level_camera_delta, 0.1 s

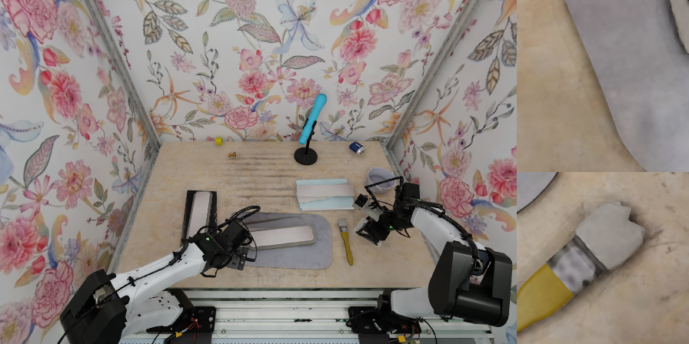R 370 788 398, -34 89 30, 67 1 74, 64. L -104 804 310, 5 93 38, 96 6 -26, 86. Camera 863, 0 77 64, 100 1 0

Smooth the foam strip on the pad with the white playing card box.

R532488494509504510490 L522479512496530495506
